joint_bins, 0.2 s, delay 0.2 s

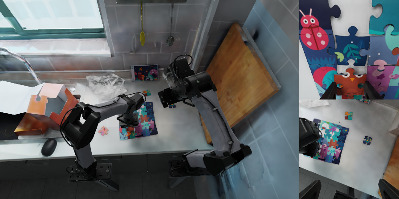R joints 21 74 96 -85 0 0, 246 -152 299, 40 17 -90, 37 -93 -1, 91. L joints -41 103 66 -53 1 -46, 235 55 28, -2 2 -100, 9 -100 -2, 43. Camera -163 -34 919, 54 -3 -84, -4 -100 1

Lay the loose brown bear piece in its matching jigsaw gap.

128 128 128 128 128 128 255 128 129 127 130 128 128 106
